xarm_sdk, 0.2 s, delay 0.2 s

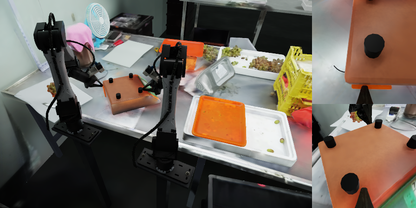R 374 68 99, -28 86 -42, 96 28 -5, 0. L 326 328 76, 53 -49 -69, -67 -75 1, 0. Camera -364 -346 731, 68 32 -66, 42 -91 0
right.set_servo_cartesian([373.6, 67.9, 99.1, -172.6, -65.0, 99.6])
right.set_gripper_position(0)
left.set_servo_cartesian([326.0, 327.8, 76.0, 178.9, -46.3, -40.9])
left.set_gripper_position(0)

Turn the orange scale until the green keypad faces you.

right.set_servo_cartesian([370.1, 67.6, 99.1, -172.7, -64.9, 99.8])
left.set_servo_cartesian([328.6, 329.0, 75.7, 178.6, -46.5, -40.6])
